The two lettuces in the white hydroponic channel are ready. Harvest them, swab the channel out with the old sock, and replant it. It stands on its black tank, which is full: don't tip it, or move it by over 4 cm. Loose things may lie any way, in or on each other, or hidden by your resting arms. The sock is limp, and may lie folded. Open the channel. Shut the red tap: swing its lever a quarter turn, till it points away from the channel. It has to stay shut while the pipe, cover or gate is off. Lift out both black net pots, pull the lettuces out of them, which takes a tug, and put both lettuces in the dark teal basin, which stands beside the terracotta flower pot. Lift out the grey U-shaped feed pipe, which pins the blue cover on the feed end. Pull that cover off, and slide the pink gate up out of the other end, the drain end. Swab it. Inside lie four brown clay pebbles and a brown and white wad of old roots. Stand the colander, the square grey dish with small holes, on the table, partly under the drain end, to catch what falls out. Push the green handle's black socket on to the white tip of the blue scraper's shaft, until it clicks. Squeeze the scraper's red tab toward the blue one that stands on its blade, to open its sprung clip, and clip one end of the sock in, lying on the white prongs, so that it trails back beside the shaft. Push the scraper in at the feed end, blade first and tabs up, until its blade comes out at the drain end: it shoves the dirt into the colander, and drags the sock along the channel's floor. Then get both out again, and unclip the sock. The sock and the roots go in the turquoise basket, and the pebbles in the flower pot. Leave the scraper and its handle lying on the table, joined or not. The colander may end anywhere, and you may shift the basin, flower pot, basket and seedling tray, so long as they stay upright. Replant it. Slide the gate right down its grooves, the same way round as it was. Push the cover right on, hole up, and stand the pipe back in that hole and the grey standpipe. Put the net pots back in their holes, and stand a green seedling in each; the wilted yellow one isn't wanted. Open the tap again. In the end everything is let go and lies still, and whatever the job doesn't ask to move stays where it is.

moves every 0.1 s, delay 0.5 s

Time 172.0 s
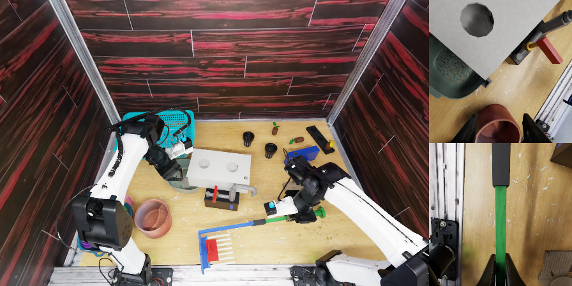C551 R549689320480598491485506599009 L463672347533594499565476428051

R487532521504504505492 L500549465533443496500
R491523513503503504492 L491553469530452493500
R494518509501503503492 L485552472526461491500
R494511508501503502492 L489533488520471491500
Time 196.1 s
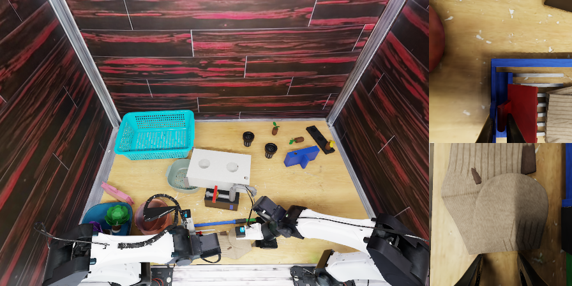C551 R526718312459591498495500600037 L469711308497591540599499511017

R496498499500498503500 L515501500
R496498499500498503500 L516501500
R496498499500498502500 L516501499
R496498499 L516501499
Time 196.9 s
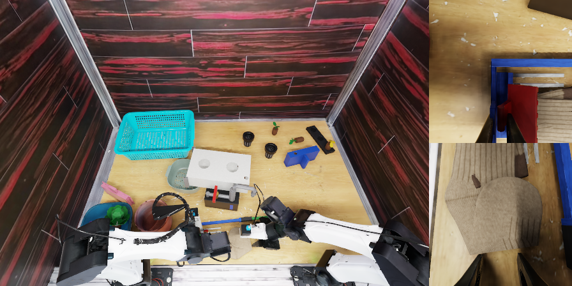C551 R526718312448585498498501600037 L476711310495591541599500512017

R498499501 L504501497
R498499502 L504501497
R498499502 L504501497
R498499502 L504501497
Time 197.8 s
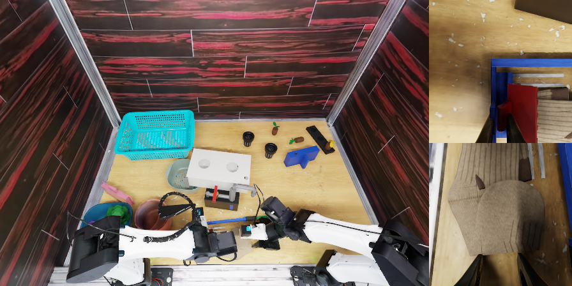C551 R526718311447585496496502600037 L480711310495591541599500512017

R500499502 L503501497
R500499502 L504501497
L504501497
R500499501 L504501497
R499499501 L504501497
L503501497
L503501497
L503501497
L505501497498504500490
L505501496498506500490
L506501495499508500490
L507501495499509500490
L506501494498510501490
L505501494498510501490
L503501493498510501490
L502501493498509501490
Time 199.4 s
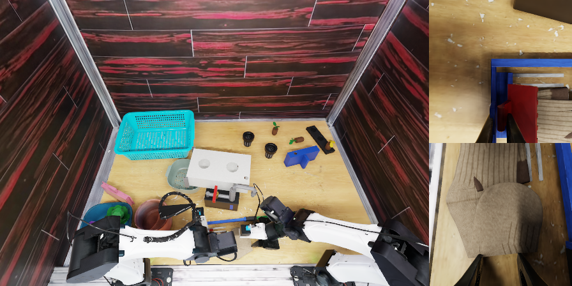C551 R525718312447585497496501600037 L480711310495591541599500511017

L501501493498508501490
L500501493498507501490
L499501493498506501490
L499501493498506501490
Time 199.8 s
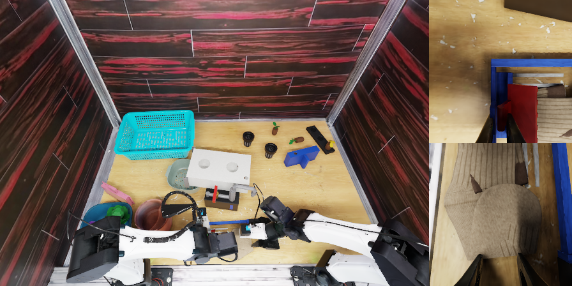C551 R525718312447585497496501600037 L482711310498591542600500505017

L499501494498505501490
L499501496499503501490
L499501497
L499501498
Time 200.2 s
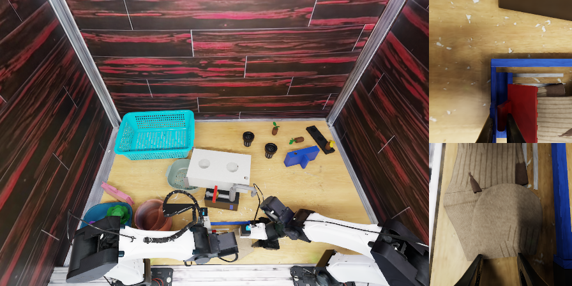C551 R526718312447585497496502600037 L482711310499591542600500503017

L499501499
L498501499
L498501499
L498501499
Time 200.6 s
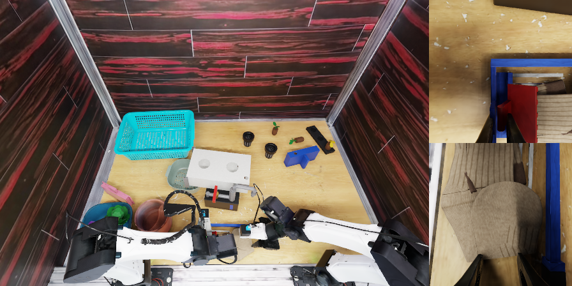C551 R526718312447585497496502600037 L482711309501591542600500498017

L498501499
L498501499
L498501499
L498501499
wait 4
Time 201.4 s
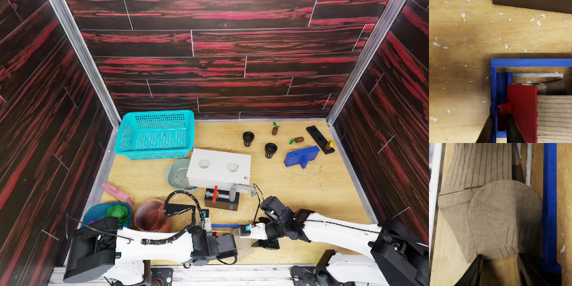C551 R525718312447585497496501600037 L482711309501591542600500498017

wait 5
R505498495498499499500
R509497491495498497500
R516485490496497495500 L500500499
R521475490496496494500 L502500499
R536466496499496490500 L502500499500500500537
R551465499500496484500 L501500499500500501537
R570481504499499477490 L501499500500500501527
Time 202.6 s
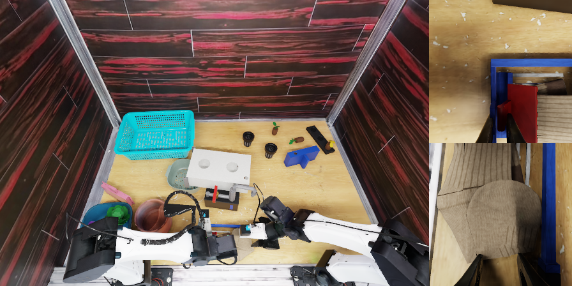C551 R526717311448585497496502600037 L482711309501591542600500498016

R583497506497500471490 L505495506503499499500
R580513503494503472494 L510492509505498496500
R569518500492503477500 L511492510505498495500
R543514494492499484500 L511492510505498495500
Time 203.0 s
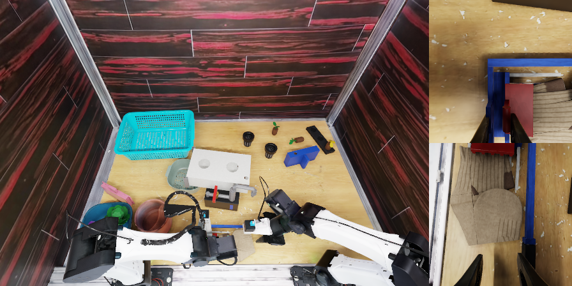C551 R531705315450587501496497600037 L482712306500592538600502497051

R524509492494497490500 L511493509505499495500
R510504490495495494500 L502483500501502501500
R506503490496497497500 L490474491497505507500
R505503491496498497500 L482458491488512509500
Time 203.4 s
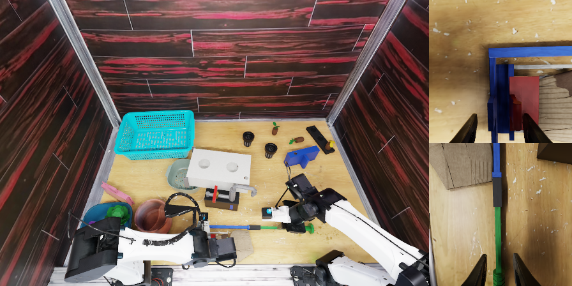C551 R553703322470595505506496600028 L480713305497593537600504497052

R505503491495498497500 L475447492480519511500
R504503491496498498500 L471440504473527507500
R503502494497499499500 L469439512468534504500
R501501496 L469445520470543497500
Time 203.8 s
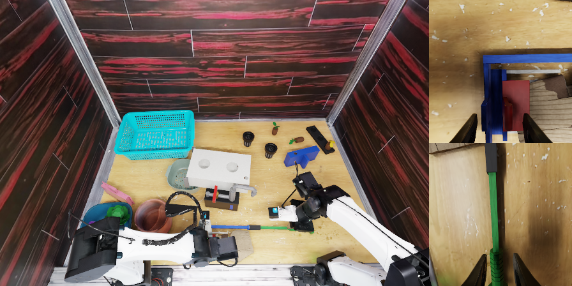C551 R558705323476597504505498600028 L482710307499592539600503497052

R500501498 L474449522473550489500
L477459528482554481481
L481465535489556473481
L479474547501556467489
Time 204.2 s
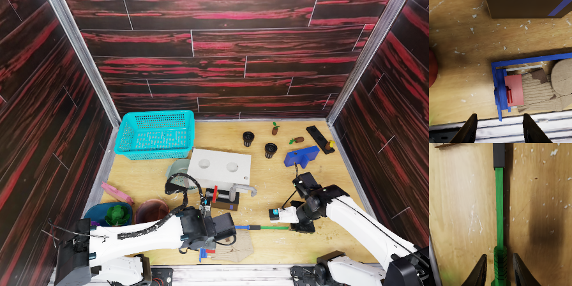C551 R559706321478598500503500600028 L479692311501596527599503484052

L477477557511556461500
L471485565523554459500
L466491571532551458500
L460501571540547461500
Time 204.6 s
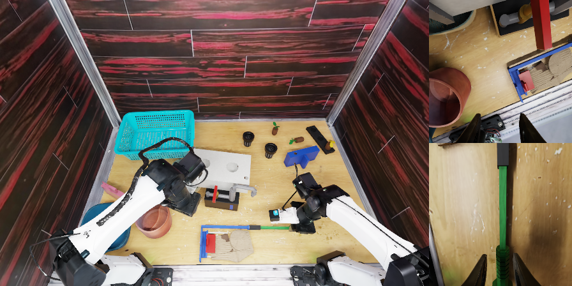C551 R559706320478598499503501600028 L467674329516599505587488452034

L456507571545542463500
L460511561541532470500
L465512551536523476500
L486501530526516483500
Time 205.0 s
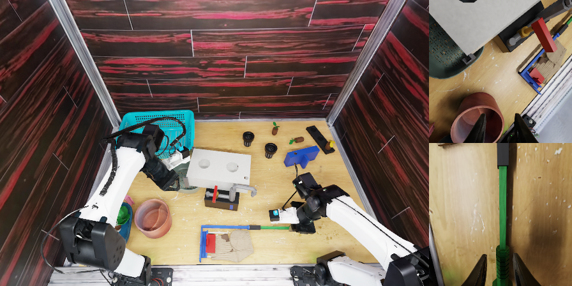C551 R559706320478598499503501600028 L454672348543590501558473423033

L501491516518510487500
L511485507512506489500
L511485504508503490500
L510487503505501491500
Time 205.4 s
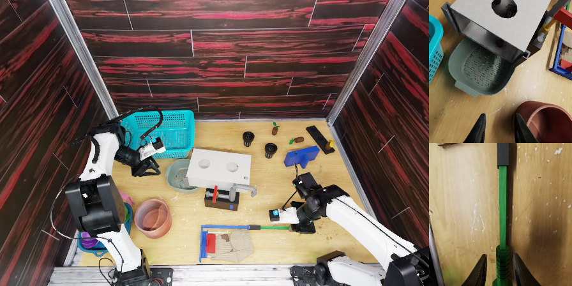C551 R559706320478598499503501600028 L437680365563577509531485406033

L510488503504500491500
L509489502503500492500
L507491501502500494500
L505494500501499496500
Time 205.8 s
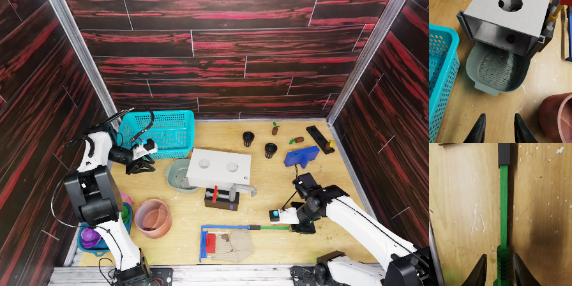C551 R560706320478598499503501600028 L433682370569572513520498402033

L503496499
L502498499
hold
hold
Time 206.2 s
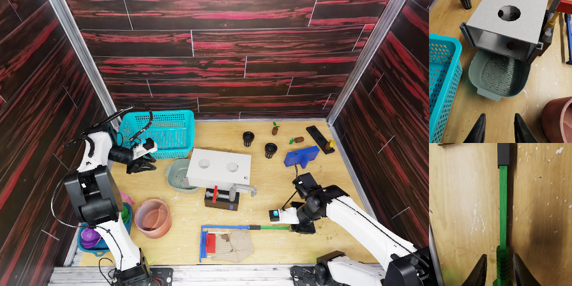C551 R559706320478598499503501600028 L434680371572568514519500402033

hold
hold
hold
hold
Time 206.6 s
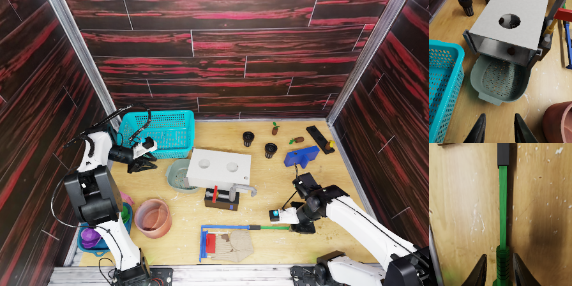C551 R559706320478598499503501600028 L435679371574565515519501402033

L499501499
L499502499
L499502500
L499502500
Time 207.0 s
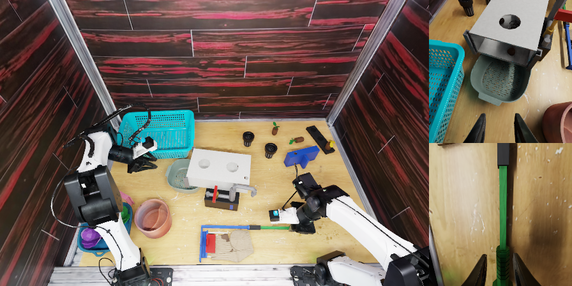C551 R559706320478598499503501600028 L435678371574565516520501402033

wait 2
R496504504501501500500
R491508509503502500500
R488516510503501500500
R486522509
R489526507
R491525506501501499500
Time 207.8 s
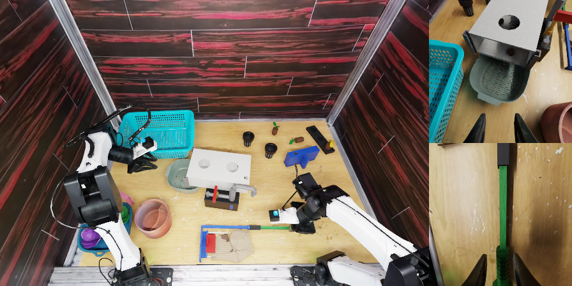C551 R559706320478598500503501600028 L435678371574565515520500402033

R496520504501501498500
R498516502500500498500
R500509502
R501506502
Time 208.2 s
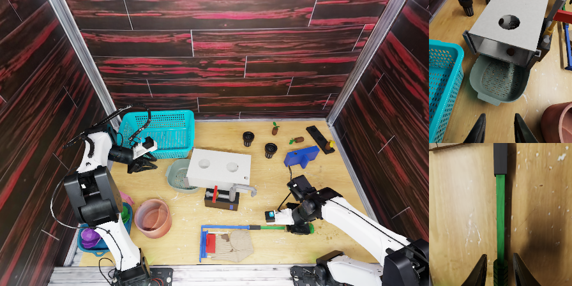C551 R556712321477597500502501600028 L435678371574566515520500402033

R501503502
R501503502
R502503501
R502503501
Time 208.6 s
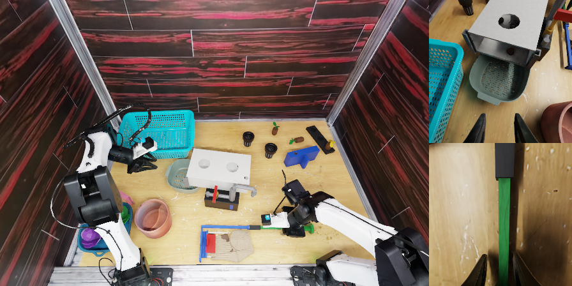C551 R554717321477597499502501600028 L435679371574566515520500402033

R502503501
R502502501
hold
hold
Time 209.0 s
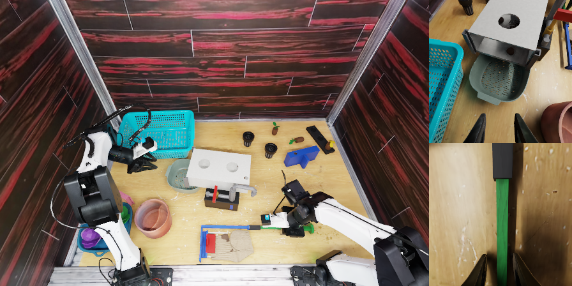C551 R554717321477597500502501600028 L435679371574566515520500402033

R500500500500500499472
R500500500500500500472
R500500500500500500488
R500499500500500500492
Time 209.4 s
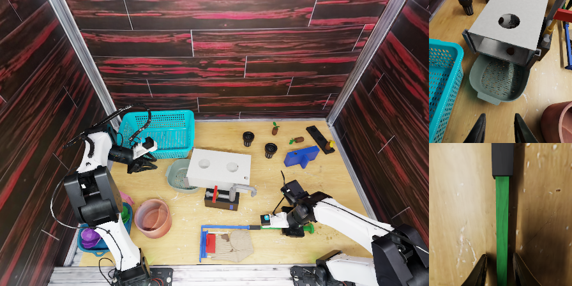C551 R555718321479598500502501600028 L435679371574566515520500402033

R500500500500500500492
R500499500500500500492
R503495498499499501492
R506490495497498502492
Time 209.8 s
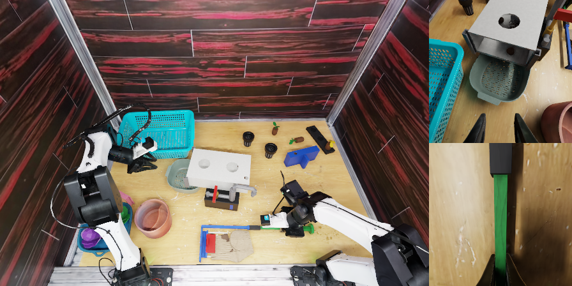C551 R555718321480598500502501600008 L435679371574566515520500402033

R511484495498498503492
R515478497499497504492
R522477499501496505492
R527479500502495505492
R533484497501495505492
R535487495501495505492
R537488495501495505492
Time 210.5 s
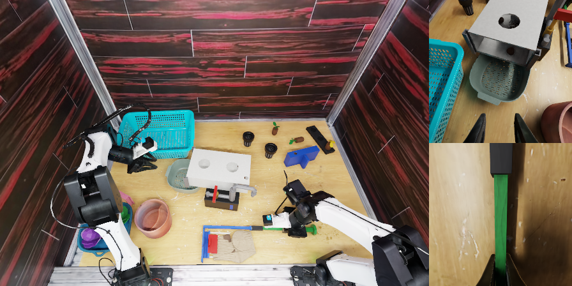C551 R559716320480598498504503600009 L435679371574566515520500402033

R537488496503494505492
R537488498503495505492
R537489498502497505492
R537491499501501505492
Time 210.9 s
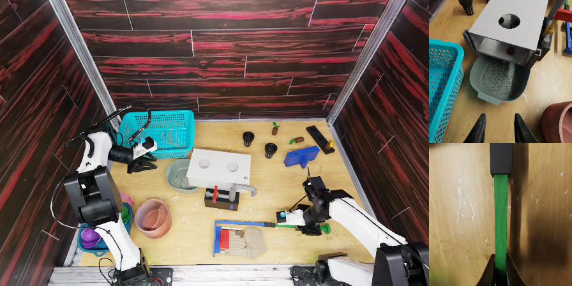C551 R572713321480598499508503600009 L435679371574566515520501402033

R537492500502504504492
R536493501502507504492
R535493503502510503492
R531493512501509503492
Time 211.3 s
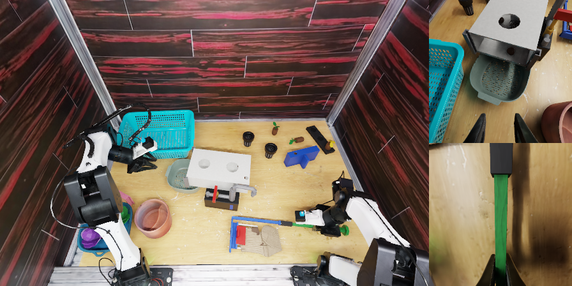C551 R585712321480598501512501599009 L435679371574566515520501402033

R528493521502508503492
R522493533502504503492
R518493541502502502492
R513493547502500503492
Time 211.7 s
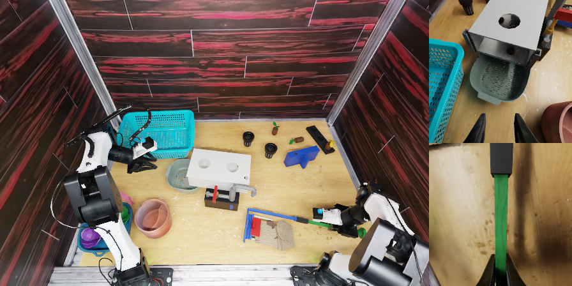C551 R599711321479598504523501597009 L435679371574566515520500402033

R509493549502499503492
R506491547501498503492
R503490545500498504492
R499487542500496504492
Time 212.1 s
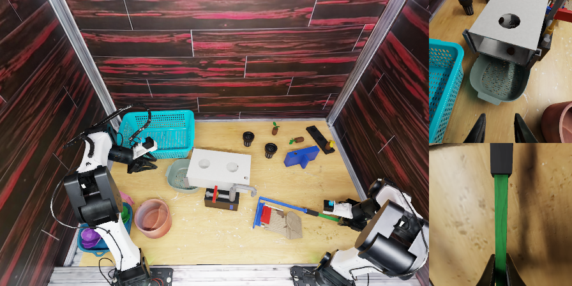C551 R610711328478598505531502595009 L435679371574566515520500402033

R495486537498495505492
R491484533497495505492
R490484532497494505492
R490483528497495505492
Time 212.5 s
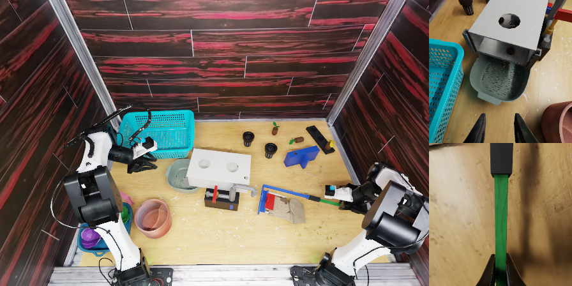C551 R615710342480598505528501596009 L435679371574566515520500402033

R490482523496496505492
R488478514496498505492
R486476507496499505492
R483476500497500504492
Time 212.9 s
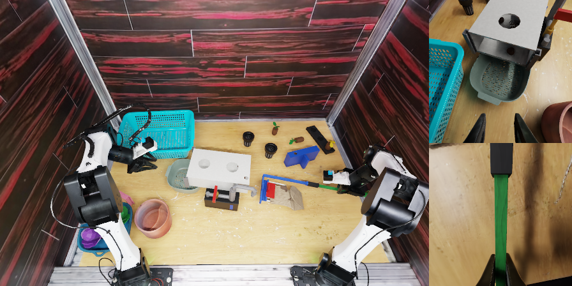C551 R616707359480598505521499598009 L435679371574566515520500402033

R483478498497500504492
R482484498498501504492
R483486500499501503492
R484490499499500503492
